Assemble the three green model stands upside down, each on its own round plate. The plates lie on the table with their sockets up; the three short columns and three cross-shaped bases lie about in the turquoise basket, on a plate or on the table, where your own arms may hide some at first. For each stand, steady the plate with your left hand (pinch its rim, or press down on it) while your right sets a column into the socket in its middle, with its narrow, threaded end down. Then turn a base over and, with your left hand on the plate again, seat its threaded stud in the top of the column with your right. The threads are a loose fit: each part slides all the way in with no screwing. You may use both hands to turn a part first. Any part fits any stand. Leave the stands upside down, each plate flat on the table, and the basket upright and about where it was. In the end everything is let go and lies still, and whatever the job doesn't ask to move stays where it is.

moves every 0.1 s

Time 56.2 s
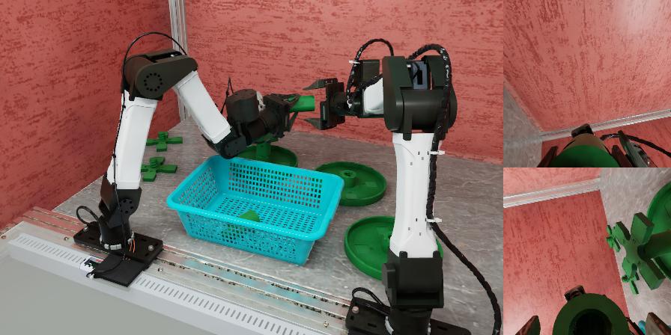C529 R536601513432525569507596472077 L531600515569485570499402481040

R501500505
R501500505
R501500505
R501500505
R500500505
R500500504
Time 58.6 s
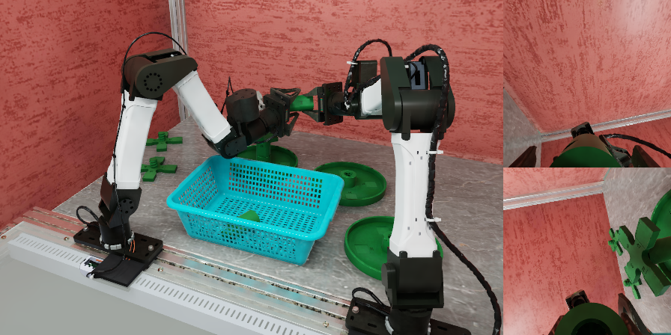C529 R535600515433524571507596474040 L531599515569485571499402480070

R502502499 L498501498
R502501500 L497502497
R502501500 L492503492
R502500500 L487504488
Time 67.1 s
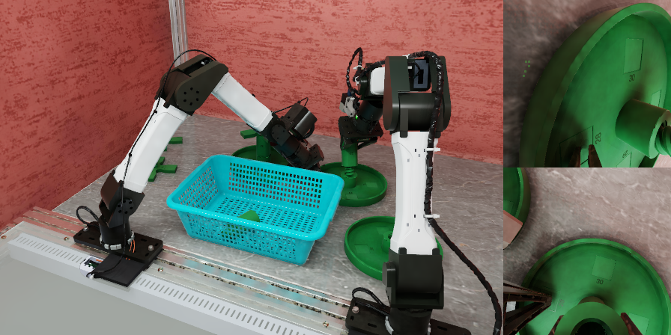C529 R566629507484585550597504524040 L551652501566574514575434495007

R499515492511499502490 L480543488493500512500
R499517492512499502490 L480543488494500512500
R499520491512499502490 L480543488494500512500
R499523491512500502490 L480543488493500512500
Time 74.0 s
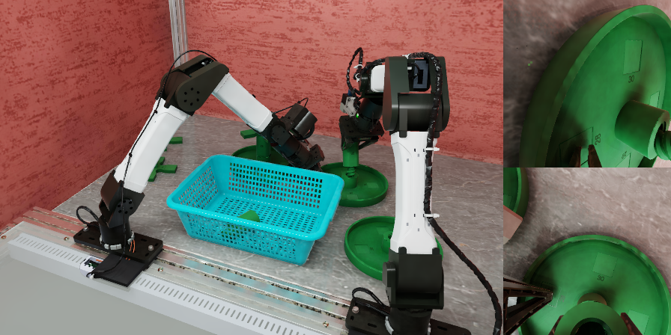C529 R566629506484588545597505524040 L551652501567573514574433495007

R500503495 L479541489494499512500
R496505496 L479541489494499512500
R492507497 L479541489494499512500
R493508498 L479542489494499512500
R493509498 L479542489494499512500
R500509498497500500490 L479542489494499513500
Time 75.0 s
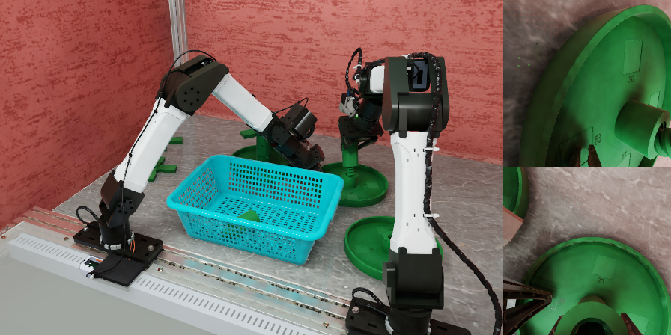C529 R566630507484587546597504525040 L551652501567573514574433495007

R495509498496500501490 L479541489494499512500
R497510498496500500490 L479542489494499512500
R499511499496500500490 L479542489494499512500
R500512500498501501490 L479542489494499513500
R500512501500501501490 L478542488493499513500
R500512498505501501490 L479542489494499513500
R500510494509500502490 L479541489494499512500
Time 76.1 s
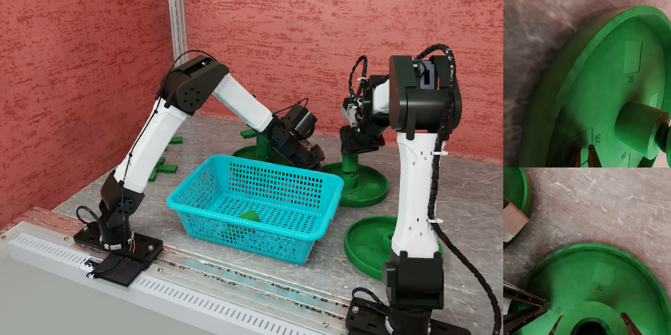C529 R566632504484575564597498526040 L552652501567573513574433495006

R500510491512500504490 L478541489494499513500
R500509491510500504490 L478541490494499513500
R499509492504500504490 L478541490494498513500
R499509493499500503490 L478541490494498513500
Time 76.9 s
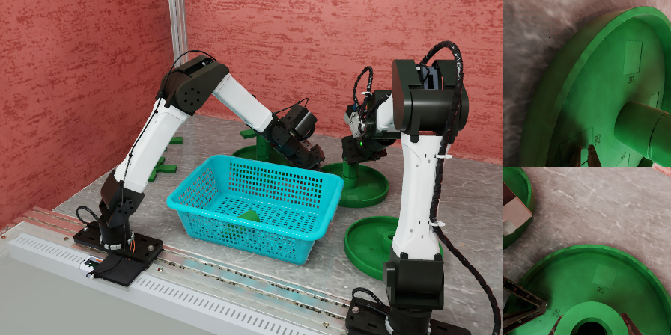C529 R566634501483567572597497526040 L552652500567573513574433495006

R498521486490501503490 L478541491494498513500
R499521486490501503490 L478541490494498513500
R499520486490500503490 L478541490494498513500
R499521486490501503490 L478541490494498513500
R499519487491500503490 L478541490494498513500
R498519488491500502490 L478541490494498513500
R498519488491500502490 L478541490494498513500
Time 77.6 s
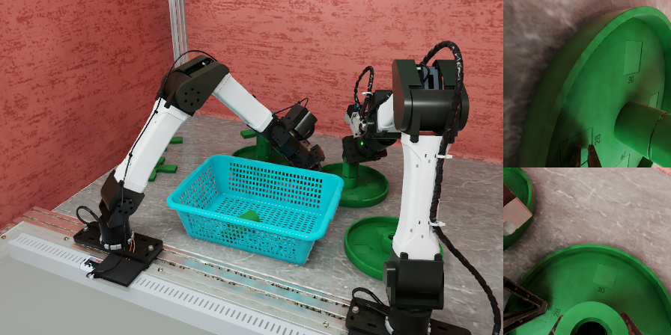C529 R566634501482567572597498525040 L552652500567573513574433495006

R498519488491500502490 L478541490494498513500
R498519488491500502490 L478541490494498513500
R500507491495500502490 L478541490494498513500
R502495494498501502490 L478541490494498513500
R500496497493501501490 L478541490494498513500
R498497500488501500490 L478541490494498513500
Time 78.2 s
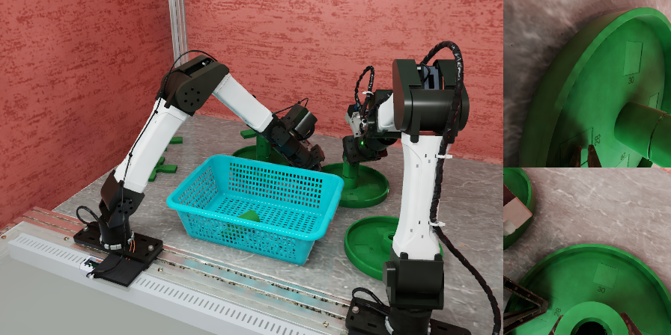C529 R566634501482569571597499525040 L552652500568573513574432494006

R502498494498500501490 L478541491494498513500
R506500488512500502490 L477541492495498513500
R503503491509500501490 L477541492495498513500
R500503501499500500490 L477541492495498513500
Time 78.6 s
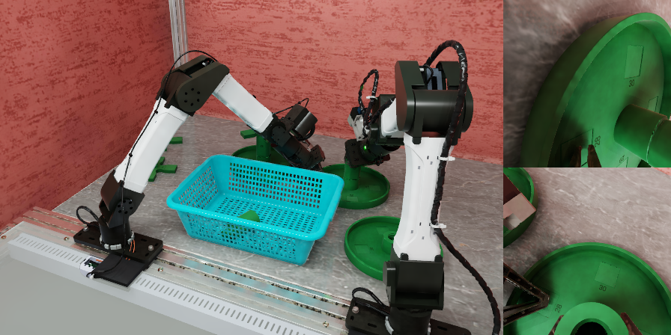C529 R567634498481565574597499525040 L552652500568572512573432494006

R499506504493501500490 L477541492495497513500
R500509501493501499490 L477541492495497513500
R501516494492501499490 L477541492495497513500
R501520491491501499490 L477541492495497513500
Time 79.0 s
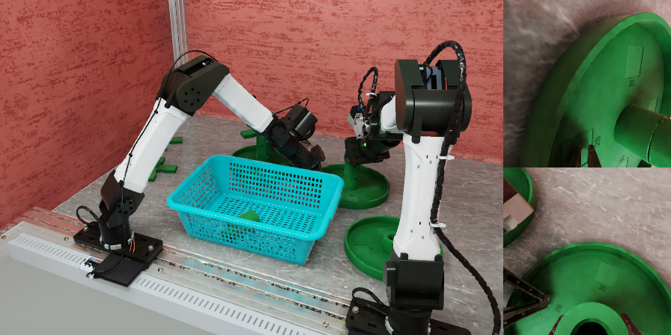C529 R567634499481567572597501525040 L552652500568572512573432494006

R501520491491501499490 L477541492495497513500
R501520491492501499490 L477541492495497513500
R501520491492501499490 L476541492495497514500
R501520491492501499490 L476541492495497514500
R501520491492501499490 L477541492495498513500
R501520491492501499490 L477541492495497513500
R501520491492501499490 L477541492495497513500
R501520491492501499490 L477541492495497513500
R506498502496500499490 L482531494496498510500
R511476513500499500490 L488521496497499507500
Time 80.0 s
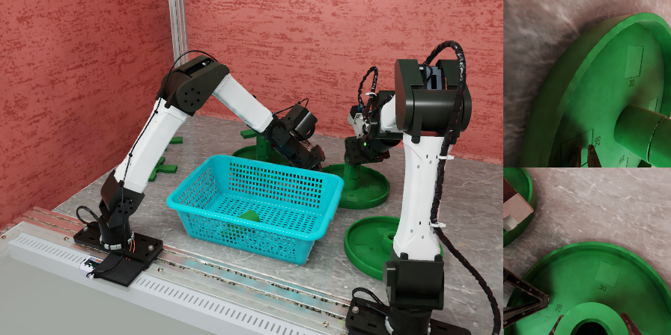C529 R567634499481568570597502525040 L552652500568572512573432494006

R509476512500499500537 L493509498499499504500
R507478509501499500537 L498498500500500501500
R505477508505499498532 L498491500
R504470513509499498500 L497483500
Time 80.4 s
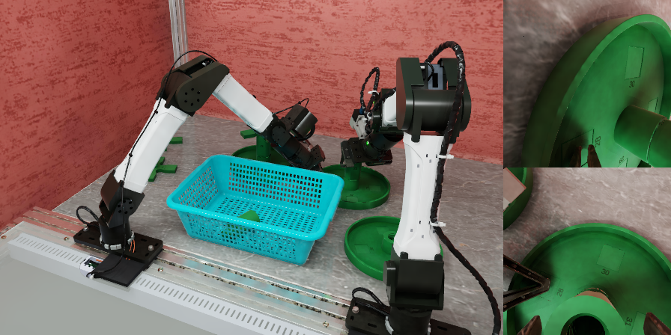C529 R568636496479576562597507524075 L552652500568573512574432494006

R505460515512498497500 L495475500
R507452513514499497500 L494466500
R509441509515499497500 L493457500
R510429505517499497500 L495447502502499497500
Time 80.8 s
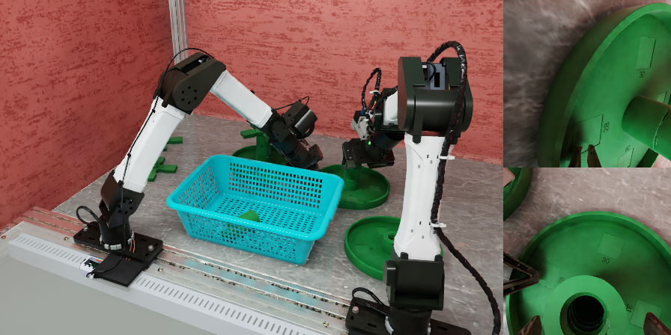C529 R569635493479578560597508523075 L549651498563577509578437496006

R508433508517498497500 L500450504503499495500
R506445512516498497500 L504456506504499494500
R503459516514498497500 L507464507504499493500
R503463518514498497500 L506470507504499494500
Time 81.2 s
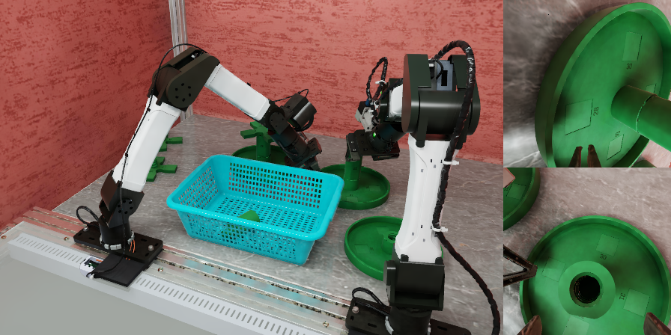C529 R570629491479577561597508524075 L548647497562578509578438497006

R504462520515498497500 L507470508504499493500
R504461521515498497500 L507469508504499493500
R504462520515499497500 L507471508504499493500
R504466518514499497500 L507476507504499494500
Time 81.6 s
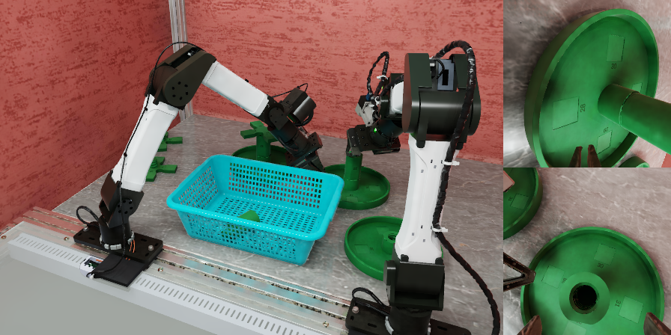C529 R570624493479573565597505525075 L549641498565575510576435495006

R502476513510499498500 L504486506502499496500
R502489508505500499500 L502497504
R501498504 L500503503
R501504500 L500503501
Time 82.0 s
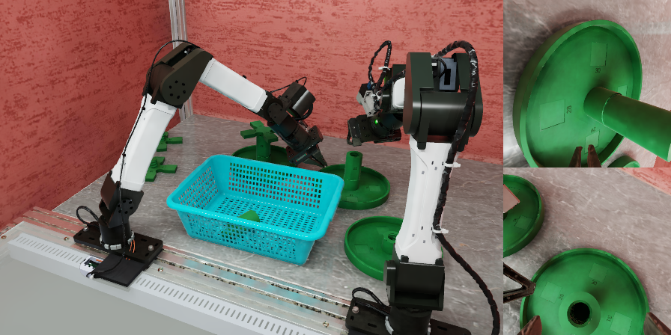C529 R571619496480568571596501526075 L549638499567573512574433494006

R500505499 L501504500
R500505499 L500504499
R500505499 L500504499
R500505499 L500505499
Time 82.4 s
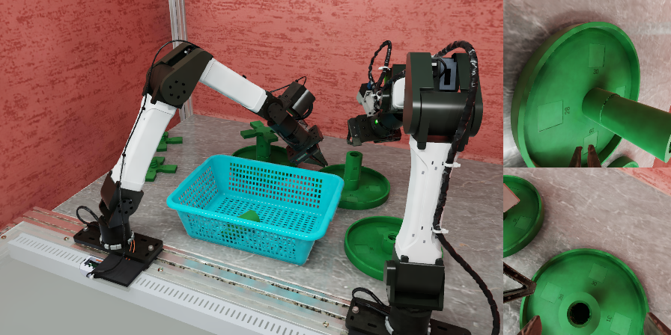C529 R571619496480568571597501526075 L550638499568573512574432495006

R500505499 L499505499
R500505499 L499505499
R500504499 L499505499
R500504499 L499504499
R500504499 L499504499
R500504499 L499504499
R500504499 L499504499
R500504499 L499504499
R500503499 L499504499
R500503499 L499504499
R500502499 L499504499
R500502499 L499504499
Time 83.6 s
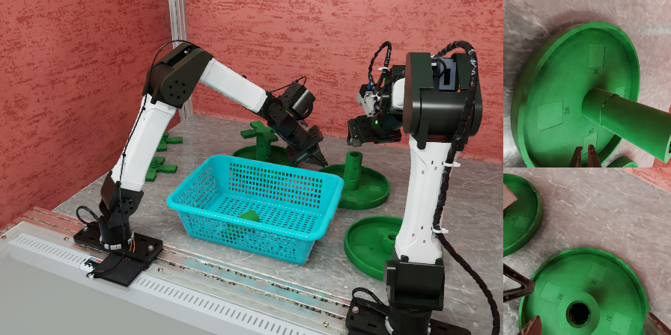C529 R571619496480568570597501526075 L550638499568573512574432495006

R499498498501500502500 L495493501502498502500
R498495497502500504500 L491482503504496503500
R492490499505501508500 L477468516508490506500
R487483501508501512500 L465452528513485507500
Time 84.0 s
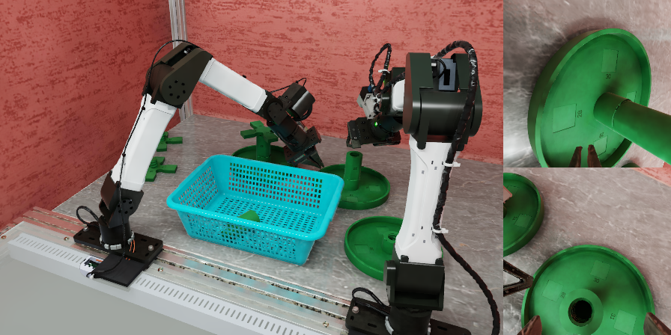C529 R570621495479569570597505524075 L546638501562576517578437497006

R477471506511501514500 L450439543516483507500
R468459510513500516500 L438434555518481507500
R459451514515499518500 L428444560517481509540
R452450515515498520500 L423456558516483511540
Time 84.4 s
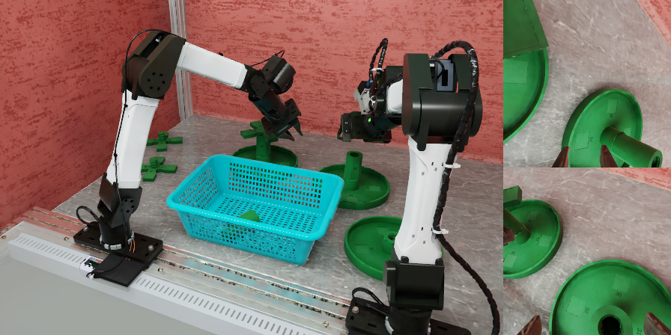C529 R563616498472561574596518522075 L529623518552576540582442504035

R450453515515498523500 L422467552515484514538
R451456516514498525500 L420473549514485515517
R453461515514497527500 L418482546513484517509
R455468514513496529500 L416489545513483518500
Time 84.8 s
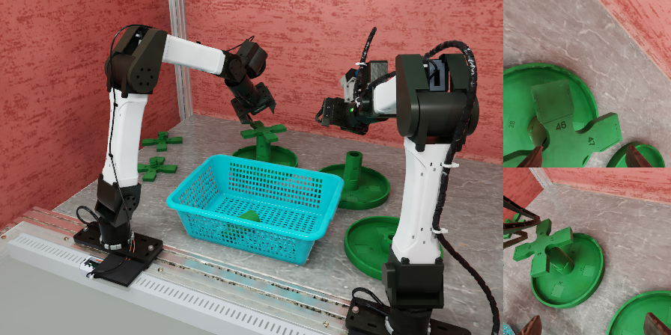C529 R548607502459545579590537525075 L505618535533576557587452514061

R458478512511494529500 L415498543512482520500
R459485510509492530500 L416502542512482521500
R458486506508490529500 L417504541512481521500
R457485503508489528500 L418507541512480522500
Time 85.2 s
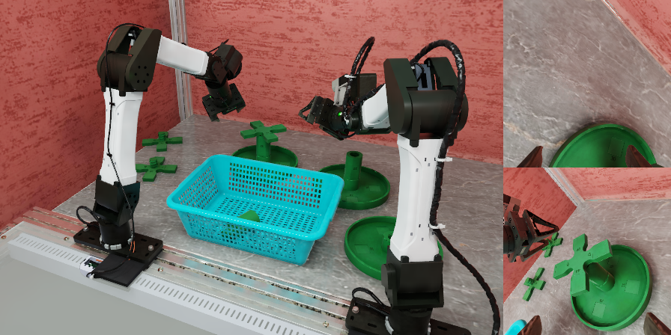C529 R537608505446529579575559530075 L479621548505574567590468529061

R455482500509489524500 L417515538511480523500
R454482499508489521500 L416523534509479524500
R458483499508492515500 L415529527507479525500
R462483500507494511500 L415528523506478525500
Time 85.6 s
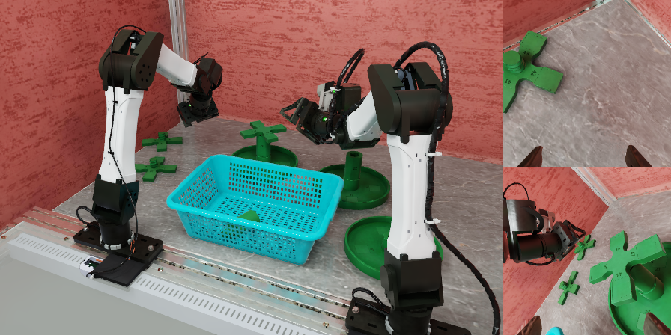C529 R524608506435517574560571537075 L453632558475569568587485547061

R471484501507496507500 L424527517506481522500
R478484503506498504500 L433527513505483520500
R486484504506500502500 L452522511505489515500
R492483505507501501500 L468516513504493510500
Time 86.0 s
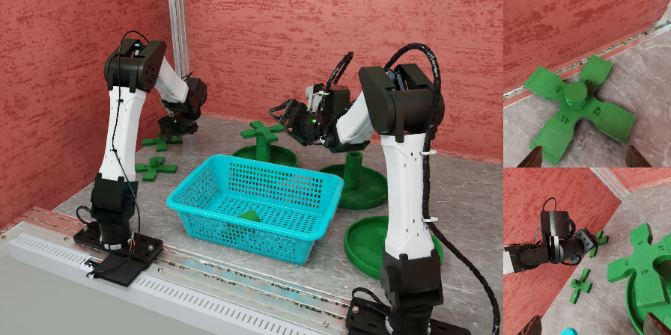C529 R517608505432514572556574539075 L435643561454562564580498559062

R495484504506501501500 L483504510504497506500
R497485504506501501500 L491496507504498504500
R497486504506500501500 L495491504503499503500
R497486503506500501500 L495492502502499503500
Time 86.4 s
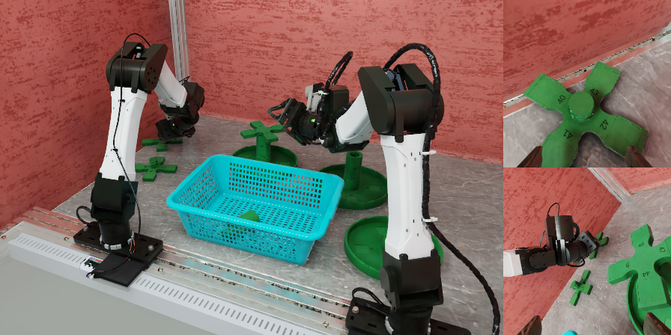C529 R517607506432513572556574538075 L432645563451559564579499561062

R497485503506500501500 L495494501501499503500
R497487502505500500500 L495494501501499503500
R498491501504500500500 L496495500501499503500
R499495500 L497496500
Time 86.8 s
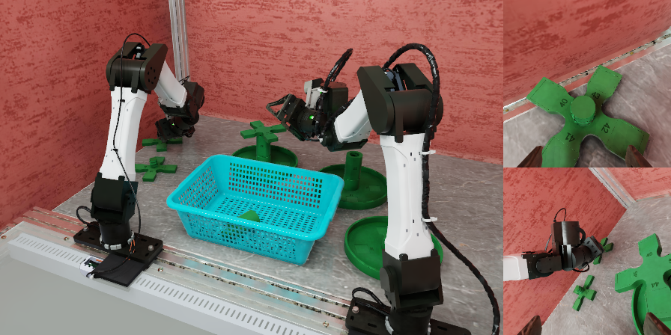C529 R516604506432510573555572542075 L431644564450558564579500561062

L498497500
L499498500
hold
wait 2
L496501509502500499500
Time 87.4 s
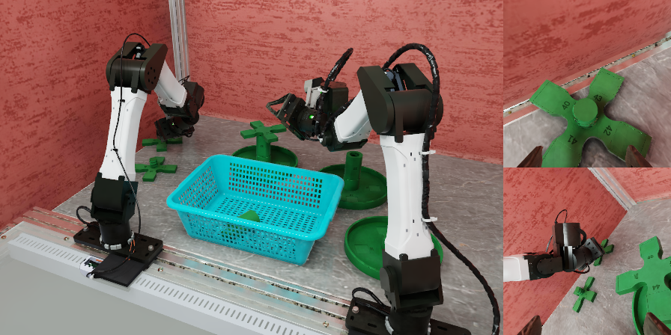C529 R516604506432509573555572542075 L431644564449557564579501562062

L491503518503501498500
L488507525503501498500
L489512530503502497500
L495513526502503497500
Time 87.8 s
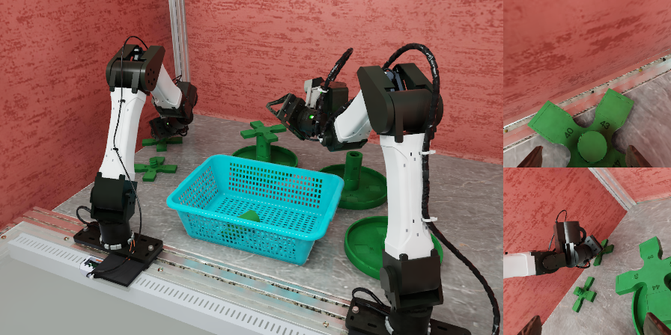C529 R516604506432509573555572543075 L425646569447555565577499564062

L500512520501504497500
L504508515501504497500
L505505513501504498500
L506504510501504498500
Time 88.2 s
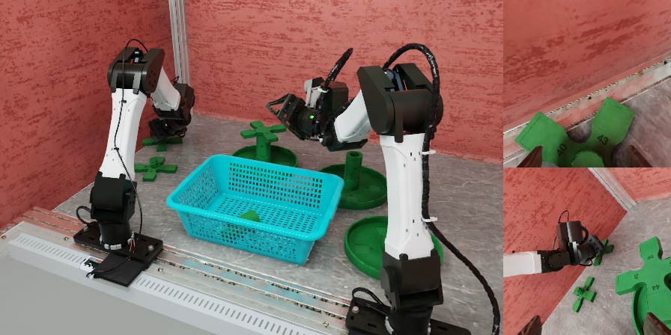C529 R516604506432509573555572543075 L423647572448555566578499563062

L506505508500503498500
L506505507500503498480
L505505506500502498480
L505505506500502498489
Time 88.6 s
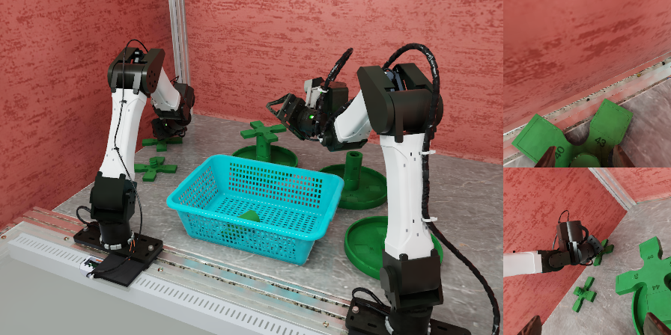C529 R516604506432509573555572543075 L424647573448555566578499562043

L505505506500502497500
L505504505500502498500
L503503502
L502501501500501499460
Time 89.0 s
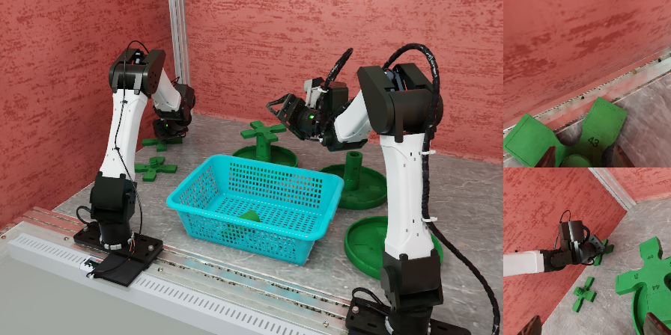C529 R516604506432509573555572543075 L425648574450556567579498561033

L500501500500500499460
L499501499499500500479
L498503497499499501479
L498502494498499501479
L497501491497498501490
L499495489497498501490
L500489487497498501490
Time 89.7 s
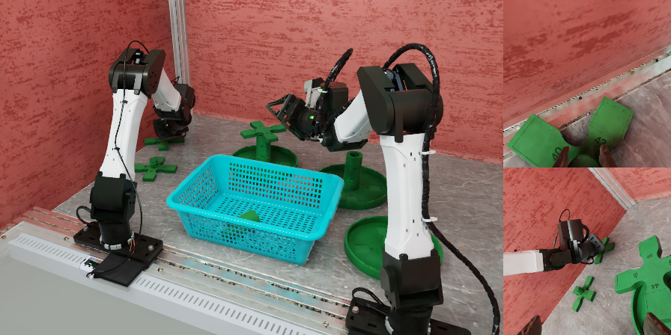C529 R516604506432509573556572542075 L425648574451556567580497560023

L502478484497499502490
L504467482498499501490
R502497498 L513456481498502492490
R504494497 L521450481497505483490
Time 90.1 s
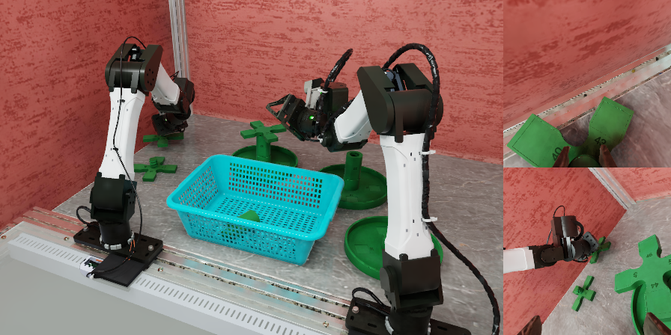C529 R516604506432510573556572542075 L426642571453560565580497560023

R502496499 L539451476494509471490
R500498502 L553456473490511462490
R499499503 L564460466486511457490
R500499503 L570463458482510456490
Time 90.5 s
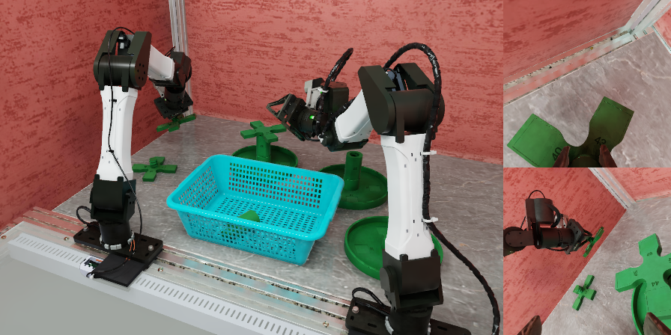C529 R516604506432510573556572542075 L439629567482574564580473553023

R500499503 L573466450477508456490
R500500503 L574465445474507457490
R500499503 L572462444470505458490
R500499503 L569460442468503459490
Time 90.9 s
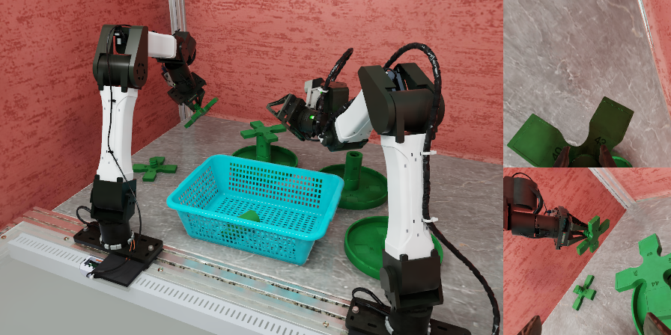C529 R516604506432510573556572542075 L459618558520585548568452555023

R500499503 L567460442465501461490
R500499503 L565468441461501462490
R500499503 L564477440455501464490
R500500503 L563480439452501466490
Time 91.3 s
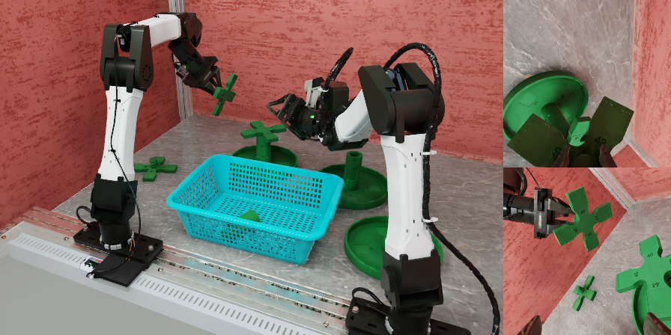C529 R516603506432510573556572542075 L478605549553581525550447568023

R500501502 L564481438451500468490
R500502501 L565481436450500469490
L561486439452500473490
L557490445456500476490
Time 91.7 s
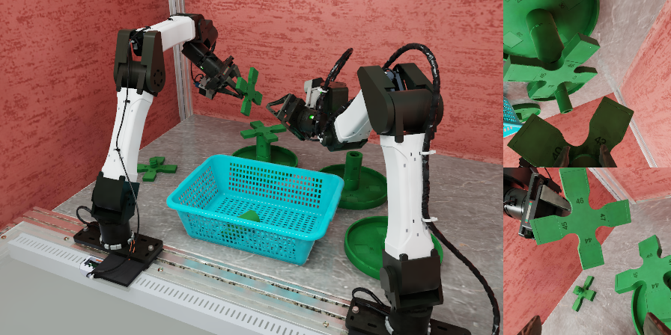C529 R516604506432510573556572542075 L497602535574567494538465586023

L545494456463500482490
L536497463469500486490
L522496475478500490490
L512497483485500494490
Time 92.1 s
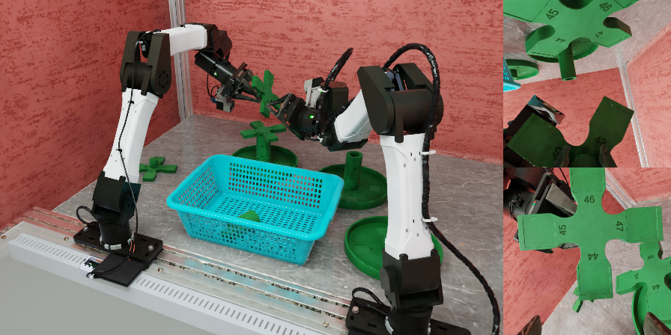C529 R516603506432509573555572542075 L507602527581555480535481592023

L505496488489500496490
L503498489491500497490
L502499489492501498490
L502500489492501498490
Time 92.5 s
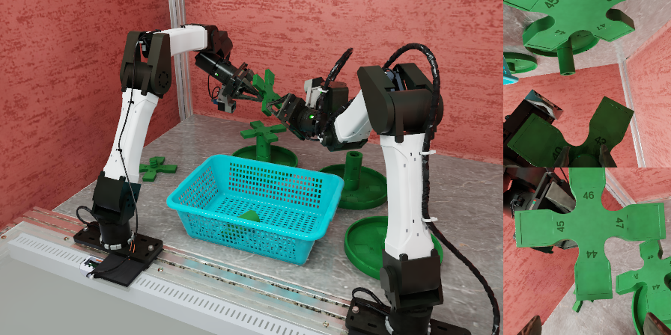C529 R516603506432509573555572542075 L508601527583552479534483592023

L501499490493501499490
L501500491494501500490
L500501494496500500490
L500501496
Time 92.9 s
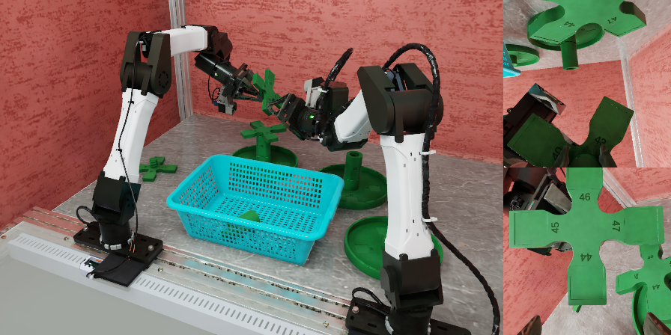C529 R516603506432509573555572542075 L508601525583550476534487593023

hold
L500497500
L500496501
L500496501
L500496501
L500496500
L500496500
L500497500
L500497500
L500497500
L500497500
L500497500
L500497500
L500497500
L500497500
R495501507499500500500 L500497500
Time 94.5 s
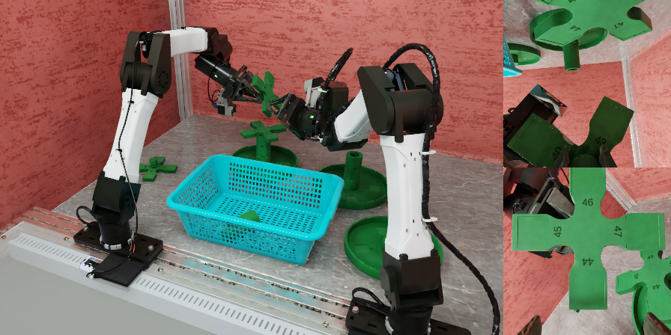C529 R516604506432509573555572542075 L508602525583550476534488593023

R490501514498501500500 L500498500
R485501521497501500500
R481501523497501500500
R483501519497501500500
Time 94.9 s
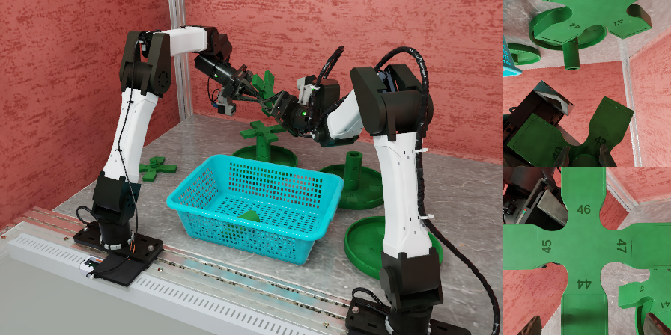C529 R512604512432509573555572543075 L508601525583550476534488593023

R487504515497502500500
R493504510497502500500
R495502507497502500500
R498498504499501500500
